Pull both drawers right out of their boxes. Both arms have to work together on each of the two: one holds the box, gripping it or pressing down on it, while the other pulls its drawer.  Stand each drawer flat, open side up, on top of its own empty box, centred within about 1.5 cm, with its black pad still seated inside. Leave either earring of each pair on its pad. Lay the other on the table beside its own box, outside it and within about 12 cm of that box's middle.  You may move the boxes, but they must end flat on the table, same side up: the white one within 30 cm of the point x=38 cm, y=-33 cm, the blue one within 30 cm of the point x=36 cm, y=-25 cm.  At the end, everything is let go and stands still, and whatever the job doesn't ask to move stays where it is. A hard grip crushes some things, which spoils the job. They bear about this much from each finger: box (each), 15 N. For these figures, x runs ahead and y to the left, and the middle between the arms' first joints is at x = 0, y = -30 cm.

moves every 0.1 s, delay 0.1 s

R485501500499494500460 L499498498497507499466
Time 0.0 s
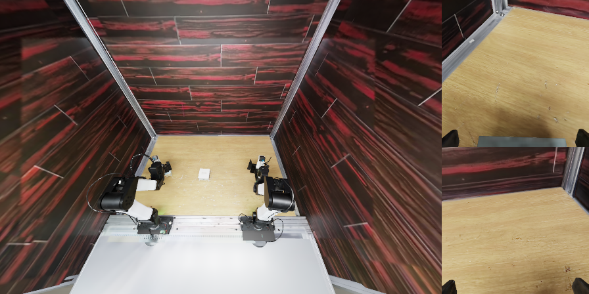C551 R564698372510525596599506488094 L384705370464542583592503539095

R470502500498488500460 L497497496494514498466
R456502500497484499460 L496494494492520497482
R450501500497481499477 L499493494491524498500
R450500500497480499487 L505496495490528498500
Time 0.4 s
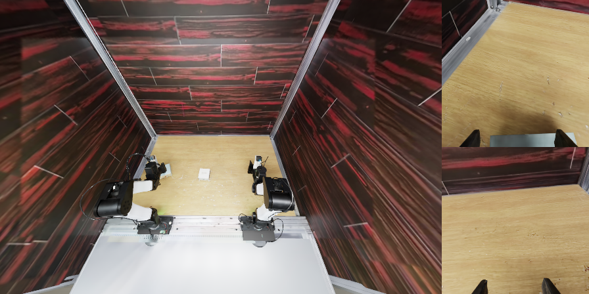C551 R556699372500528596600506498040 L381704368472547584595502531061

R452499501498481498500 L507497497489530498500
R451498502498480498500 L507496497489531499500
R450497503499480498500 L508495495490531499500
R451498502498480498500 L509495493490531500500
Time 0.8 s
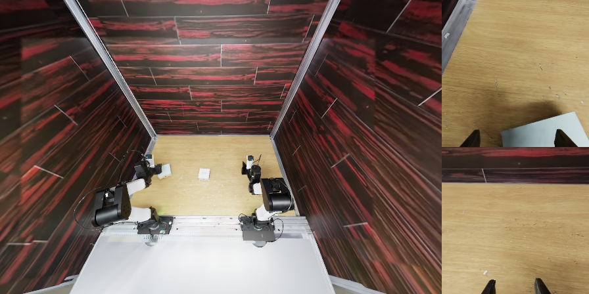C551 R541700372482531593598506517033 L378703367493556582600501508061

R451499501498480498500 L509495491490531500500
R451503500497480497500 L508497490490531501500
R450505500496480497500 L507500489489531501500
R450506499496480497500 L507506487488531501500
